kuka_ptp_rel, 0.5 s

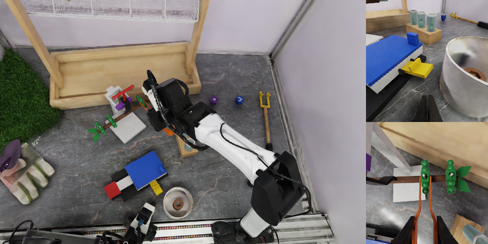R joints 37 102 80 -30 -4 2, 375 -16 147, 46 41 -79, 59 -80 -8, 29. L joints -100 111 20 58 -65 -31, 98 -6 32, 83 -49 -28, -51 -86 -1, 0. Camera 5 -6 865, 42 -13 -90, -6 -99 11

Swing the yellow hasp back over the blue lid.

R: PTP_REL {A1 -0.05, A2 -1.48, A3 1.90, A4 -3.99, A5 0.12, A6 -0.17}
R: GRIP(43.6)
L: PTP_REL {A1 6.25, A2 5.84, A3 1.85, A4 10.66, A5 5.97, A6 7.41}
